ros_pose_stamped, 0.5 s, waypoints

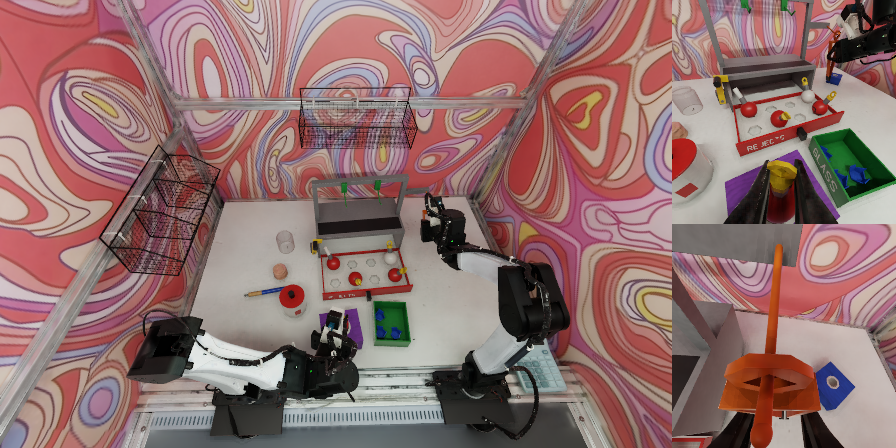R 484 -266 151, 89 3 -45, 8 -99 10, 35. L 137 54 163, 91 -33 -24, -33 -94 3, 21. Camera -140 69 891, 64 -1 -77, -2 -100 -1
right_pose: {position: {x: 0.4843, y: -0.2660, z: 0.1506}, orientation: {x: 0.848, y: 0.063, z: 0.526, w: 0.020}}
right_gripper: {position: 0.0350}
left_pose: {position: {x: 0.1370, y: 0.0535, z: 0.1634}, orientation: {x: 0.778, y: -0.124, z: 0.605, w: 0.115}}
left_gripper: {position: 0.0211}

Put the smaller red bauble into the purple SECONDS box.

right_pose: {position: {x: 0.4781, y: -0.2651, z: 0.1542}, orientation: {x: 0.848, y: 0.066, z: 0.526, w: 0.018}}
right_gripper: {position: 0.0741}
left_pose: {position: {x: 0.1389, y: 0.0518, z: 0.1425}, orientation: {x: 0.779, y: -0.124, z: 0.603, w: 0.114}}
left_gripper: {position: 0.0192}
